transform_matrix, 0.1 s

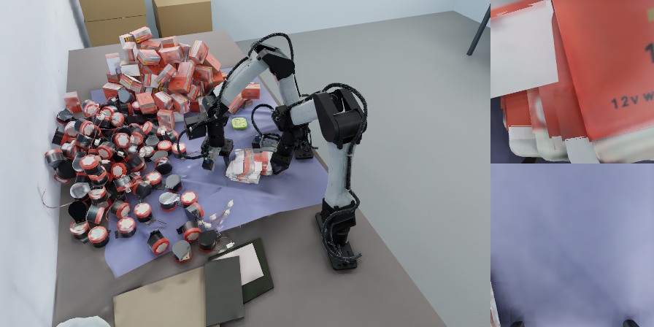R 321 -151 14, -3 -1 -100, 92 -39 -3, 58. L 115 -88 16, 20 -8 -98, -40 -92 -1, 39. Camera 346 787 886, -9 -72 -69, -99 12 0
right matrix: 0.388 0.921 -0.032 0.321 0.922 -0.388 -0.011 -0.151 -0.022 -0.025 -0.999 0.014; gripper: 0.058
left matrix: 0.893 -0.401 0.205 0.115 -0.393 -0.916 -0.082 -0.088 0.221 -0.007 -0.975 0.016; gripper: 0.039

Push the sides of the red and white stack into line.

right matrix: 0.388 0.922 -0.013 0.327 0.922 -0.388 -0.004 -0.149 -0.009 -0.010 -1.000 0.019; gripper: 0.051
left matrix: 0.897 -0.392 0.203 0.101 -0.385 -0.920 -0.073 -0.076 0.216 -0.013 -0.976 0.022; gripper: 0.041
